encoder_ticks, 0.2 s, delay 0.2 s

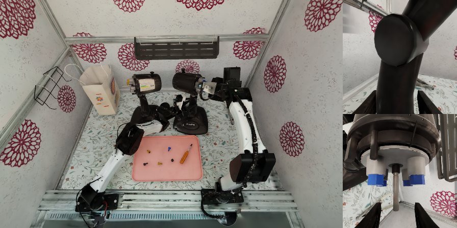R joints -3 87 94 -46 -11 -76, 425 -287 331, 80 16 -58, 60 -26 75, 46. L joints -40 160 120 52 29 -5, 490 -214 152, 34 -92 20, -94 -35 -2, 53. Camera -159 -76 894, 61 0 -79, -5 -100 -3
2018,3032,3118,1526,1921,1184,46,1593,3865,3414,2641,2375,1986,53

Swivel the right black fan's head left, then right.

2023,3031,3118,1527,1896,1187,46,1593,3864,3399,2614,2370,1967,92
